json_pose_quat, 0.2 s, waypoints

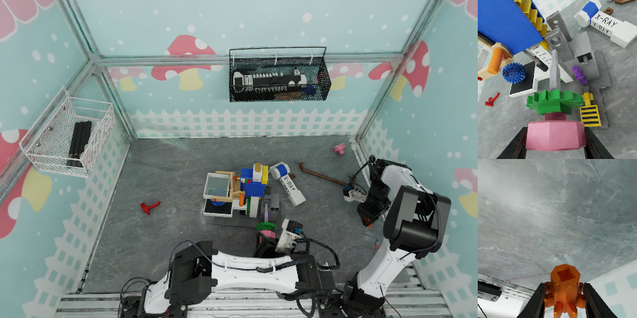R 263 -434 68, -24 -10 -97, 57 -82 -5, 39. L 155 -43 174, 84 20 -51, -10 -86 -51, 57. Camera -121 48 892, 63 -1 -77, -1 -100 0
{"right": {"position": [0.263, -0.434, 0.068], "rotation": [0.014, 0.945, 0.300, -0.131], "gripper": 0.039}, "left": {"position": [0.155, -0.043, 0.174], "rotation": [0.207, -0.851, 0.171, -0.451], "gripper": 0.057}}

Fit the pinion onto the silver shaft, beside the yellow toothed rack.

{"right": {"position": [0.264, -0.389, 0.077], "rotation": [-0.064, 0.956, 0.261, -0.116], "gripper": 0.000}, "left": {"position": [0.157, -0.044, 0.173], "rotation": [0.210, -0.848, 0.179, -0.453], "gripper": 0.017}}
